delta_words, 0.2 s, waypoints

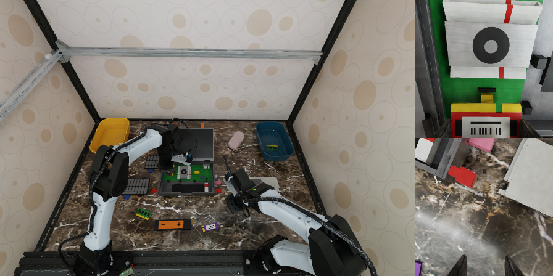R 127 820 344, -18 94 30, 89 2 45, 37. L -160 824 506, 4 100 -2, 5 -3 -100, 59. Camera 875, 2 76 65, 100 -2 0

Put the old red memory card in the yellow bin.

R left 130 up 5 near 4 tipnear 2 ccw 15 tipright 2 open 9 L left 109 up 54 away 63 tipaway 8 ccw 31 tipright 5 close 6
